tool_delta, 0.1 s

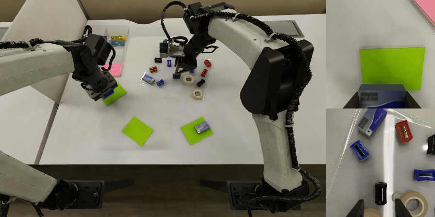R 47 478 405, -44 90 1, 0 -1 100, 38. L -241 489 301, -12 98 18, 76 -2 65, 51. Camera 541, -2 91 42, 100 3 0

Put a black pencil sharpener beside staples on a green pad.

R494503509500503501499 L509498500502506500489
